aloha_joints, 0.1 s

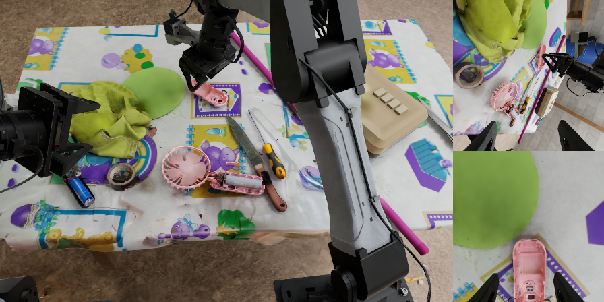R joints 18 139 119 -61 -8 -26, 477 -44 43, 11 19 -98, 70 -71 -6, 60. L joints 2 53 34 -30 34 -66, 257 144 166, 57 -54 -62, 54 -32 78, 65. Camera -84 -1 570, 57 -12 -82, -12 -99 6
[0.036, 0.918, 0.599, -0.523, 0.595, -1.151, 0.69, 0.321, 2.430, 2.083, -1.060, -0.145, -0.448, 0.64]

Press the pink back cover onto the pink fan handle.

[0.036, 0.916, 0.599, -0.522, 0.596, -1.152, 0.70, 0.320, 2.424, 2.087, -1.049, -0.160, -0.440, 0.64]
